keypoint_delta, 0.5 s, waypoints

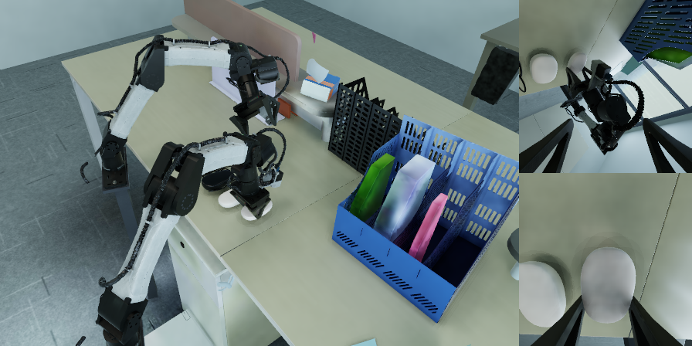R -20 875 822, 9 99 6, 64 -1 -77, 55. L 2 697 971, 26 49 -84, 80 -60 -10, 93. Camera 911, 0 67 75, 100 0 0

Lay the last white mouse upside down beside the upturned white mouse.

R496505489509501462456503523 L500506502503502499494505503
